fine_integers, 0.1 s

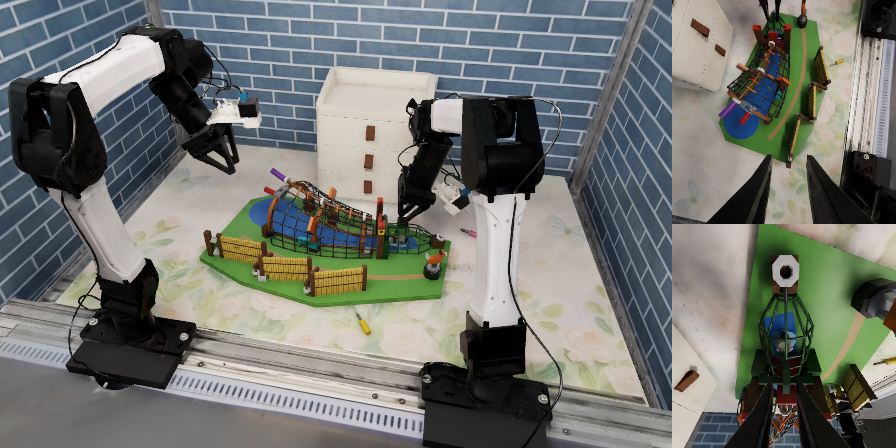R 354 -139 101, -2 27 -96, -99 -15 -2, 23. L 251 196 249, 7 -49 -87, -99 -16 1, 36. Camera -467 -153 704, 77 15 -62, 20 -98 0
35407,-13887,10073,-22308,19122,2826,2320,25144,19601,24939,20908,-17829,5481,3640

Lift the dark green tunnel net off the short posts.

35300,-13880,8869,-22340,19310,2913,2286,25137,19599,24942,20908,-17828,5481,3700
